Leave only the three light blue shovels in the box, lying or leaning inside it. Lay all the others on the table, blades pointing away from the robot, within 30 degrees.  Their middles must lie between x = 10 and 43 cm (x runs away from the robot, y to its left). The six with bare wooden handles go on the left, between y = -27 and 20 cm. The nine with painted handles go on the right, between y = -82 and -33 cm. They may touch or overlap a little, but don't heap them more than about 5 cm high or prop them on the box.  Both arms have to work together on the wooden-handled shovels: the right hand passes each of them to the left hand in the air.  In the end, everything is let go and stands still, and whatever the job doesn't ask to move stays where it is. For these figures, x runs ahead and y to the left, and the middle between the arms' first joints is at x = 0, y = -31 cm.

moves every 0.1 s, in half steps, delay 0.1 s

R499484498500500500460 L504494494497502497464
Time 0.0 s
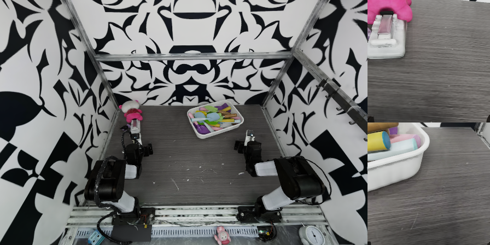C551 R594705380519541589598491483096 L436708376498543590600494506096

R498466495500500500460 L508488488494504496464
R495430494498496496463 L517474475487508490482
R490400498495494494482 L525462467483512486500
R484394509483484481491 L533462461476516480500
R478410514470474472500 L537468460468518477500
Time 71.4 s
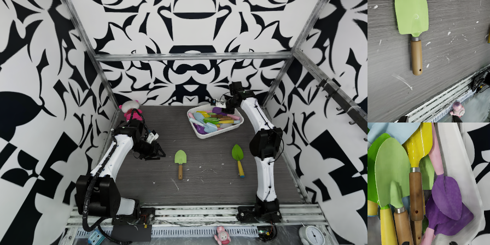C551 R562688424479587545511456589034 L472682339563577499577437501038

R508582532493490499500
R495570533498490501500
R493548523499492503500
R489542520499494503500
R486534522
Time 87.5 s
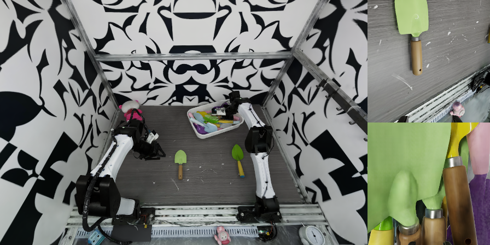C551 R564710430471589536500463593024 L472682339563577499577437501038

R506480469492498501516
R520452447485500505508
R533424431481500511500
R542392427483502521500
R550370421482502528500
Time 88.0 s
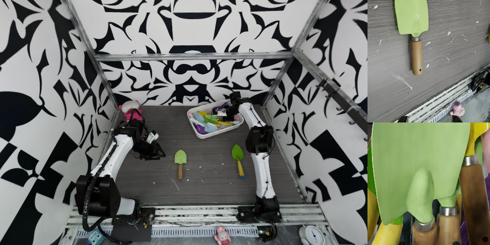C551 R565709426469590530502469595039 L472682339563577499577437501038

R546372422482502528500
R534384430485500524500
R513410446492498517500
R502440460494496511500
R494456472499496507500
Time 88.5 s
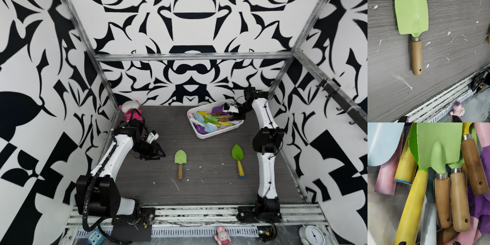C551 R574696416458589520509482598039 L472682339563577499577437501038

R494456483504496505500
R498458490506498504500
R499458492507498501500
R499454494508498503500
R499454494508498503500
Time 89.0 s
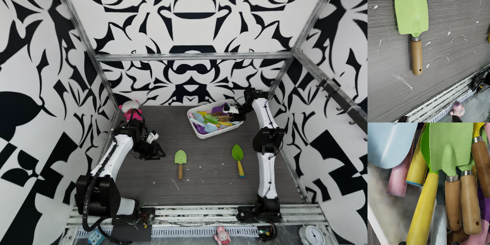C551 R574696414457589518508485598039 L472682339563577499577437501038

R499454494510498502500
R498454496510498502500
R499454498510498502500
R499450498512498501500
R499450498512498501500
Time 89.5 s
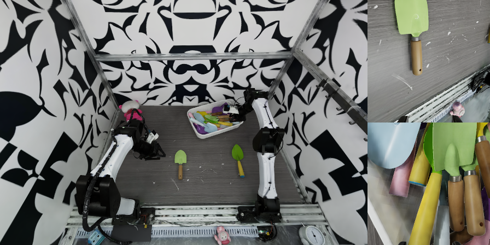C551 R574696414457589517508486599039 L472682339563577499577437501038

R499454498510498502500
R499454498510498502500
R499454498510498502500
R499456498510498502500
R499458498510498502500
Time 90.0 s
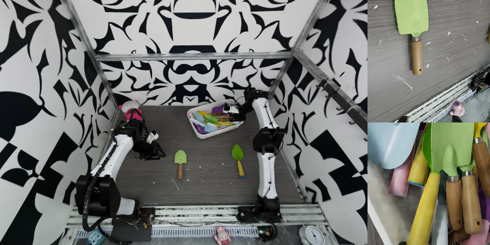C551 R574696414457589517508485599039 L472682339563577499577437501038

R499460498509498500500
R501460497509498500500
R501460497509498500500
R502460499509498500500
R500460500509500500500
R500462500509500500500
R501468497507500501500
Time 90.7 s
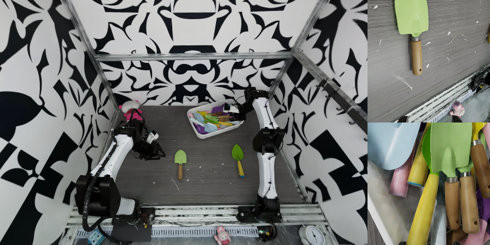C551 R574694414457588518508484598039 L472682339563577499577437501038

R501468497507500501500
R499468498509500500500
R498466501512500501500
R490474502506508495500
R479476507503514488500
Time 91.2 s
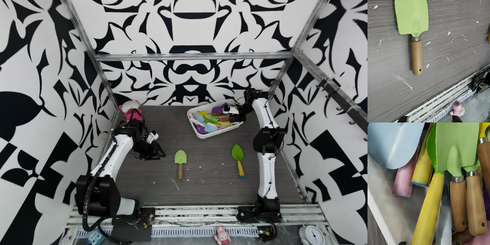C551 R574697413457589516508487599039 L472682339563577499577437501038

R471484509500524480500
R471494509498532475500
R483508512498538470500
R497516512497544469500
R508528518499544468500
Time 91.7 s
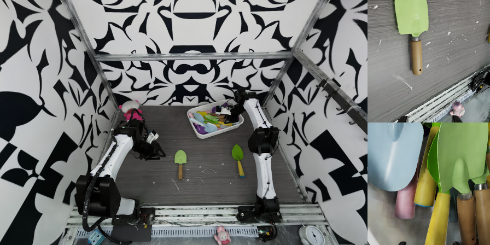C551 R566700412469594515518491598039 L472682339563577499577437501038

R514534522500540471500
R516532521501530478500
R517544519500522485500
R516550517500514489500
R512548517501510493500
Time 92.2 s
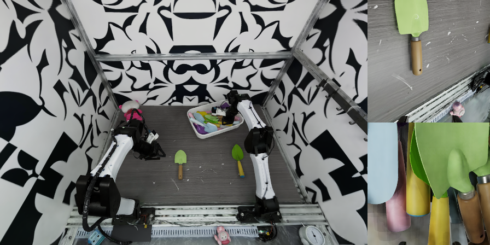C551 R566707414484597516533490594039 L472682339563577499577437501038

R509542516502506495500
R507536515503504497500
R506532513503504497500
R506530513
R506528513
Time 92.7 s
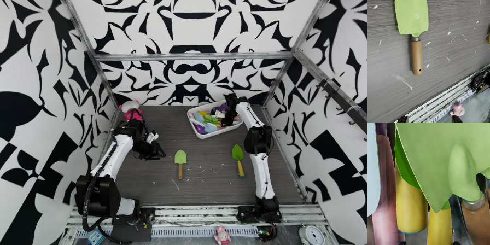C551 R566712415485598516534490594039 L472682339563577499577437501038

R505528511
R506528508
R505524506
R506518504
R505518502
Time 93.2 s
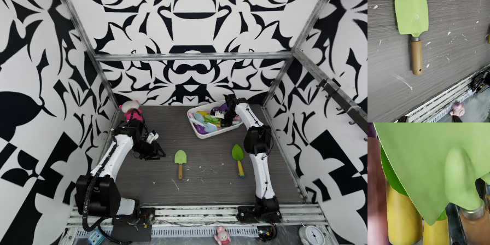C551 R566714416485597517534489593039 L472682339563577499577437501038

R507516501
R507514501
R506514499
R506514499
R506514499
R506514499
R506514499
R506514499
R506514499
R507514501
R506514499
R506514499
R507514501
R506514499
R507514501
R507514501
R506514499
R507514501
R507514501
R506514499
R507514501
R507514501
R505520502
R506524504
R506524504
R505524502
